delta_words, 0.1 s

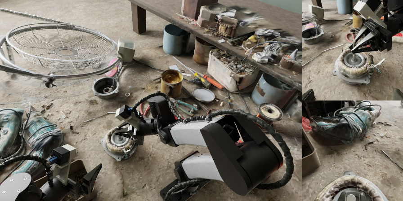R -117 587 380, -94 34 7, 8 -1 100, 16. L -191 532 244, 44 27 86, 89 1 -46, 93. Camera 702, 0 74 67, 100 0 0

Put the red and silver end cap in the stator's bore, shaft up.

R left 4 up 15 away 4 tipaway 4 ccw 1 tipleft 2 open 24 L right 0 tipaway 0
